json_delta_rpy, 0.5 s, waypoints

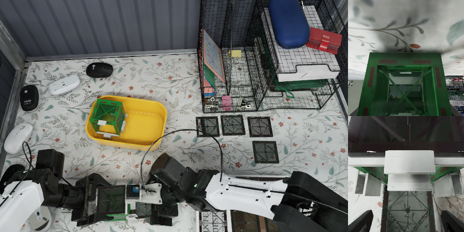R 186 85 35, -1 64 -77, 100 2 0, 88. L 186 188 61, 0 -72 -70, 100 0 -1, 77. Camera -5 11 864, 49 -1 -87, -5 -100 -1

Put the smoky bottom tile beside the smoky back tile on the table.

{"right": {"position": {"x": 1.7, "y": 0.4, "z": -13.5}, "rotation": {"roll": 0.3, "pitch": -0.5, "yaw": -0.3}, "grip": 1.00}, "left": {"position": {"x": -2.7, "y": 6.9, "z": -6.4}, "rotation": {"roll": 3.7, "pitch": 0.5, "yaw": -0.4}, "grip": 0.40}}
